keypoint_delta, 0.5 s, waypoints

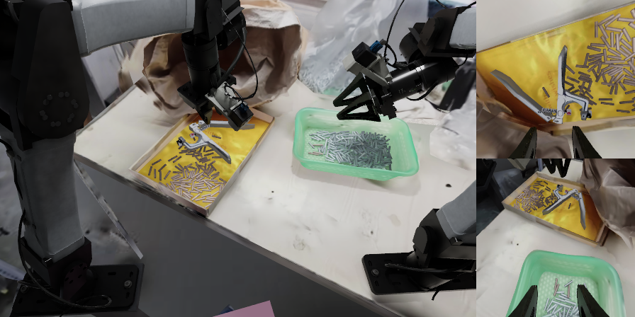R 219 397 447, -82 58 3, 4 1 100, 39. L -52 430 459, 5 100 8, -72 9 -69, 36. Camera 554, 1 79 62, 100 -1 0

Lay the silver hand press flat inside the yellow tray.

R501502500499498494499498503 L499492500504500502503499502
